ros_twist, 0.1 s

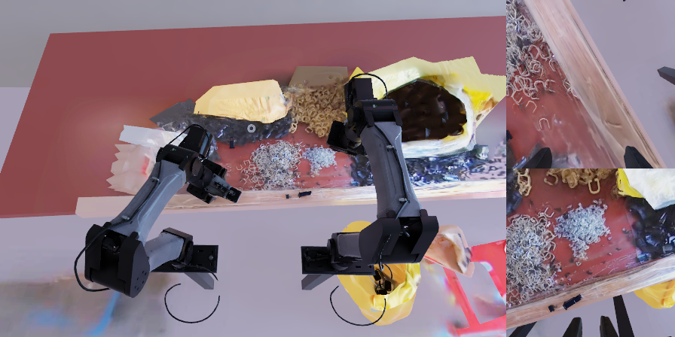R 263 -220 210, 28 -3 -96, -29 -95 -6, 16. L 182 124 109, 11 -33 -94, -85 46 -26, 57. Camera -179 13 939, 46 1 -89, 1 -100 0

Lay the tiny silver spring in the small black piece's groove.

right_twist: {linear: {x: -0.001, y: 0.047, z: -0.095}, angular: {x: 0.07, y: 0.18, z: -0.41}}
right_gripper: {position: 0.015}
left_twist: {linear: {x: 0.000, y: -0.008, z: -0.024}, angular: {x: -0.34, y: 0.22, z: 0.26}}
left_gripper: {position: 0.058}
